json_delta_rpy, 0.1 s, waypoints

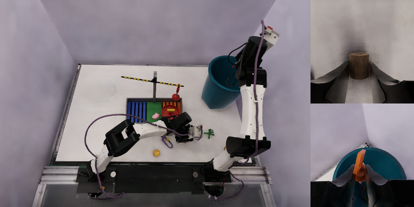R 466 -412 437, 82 -53 -23, -57 -80 -19, 15. L 195 -183 26, -8 -68 -73, -99 11 1, 32. Camera -116 20 987, 49 -2 -87, 0 -100 2

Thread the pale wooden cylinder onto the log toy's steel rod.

{"right": {"position": {"x": -47.8, "y": 86.5, "z": -26.1}, "rotation": {"roll": 20.9, "pitch": -15.6, "yaw": 11.0}, "grip": 0.00}, "left": {"position": {"x": -5.8, "y": 23.8, "z": 35.7}, "rotation": {"roll": 2.8, "pitch": 2.6, "yaw": 3.7}, "grip": 0.00}}
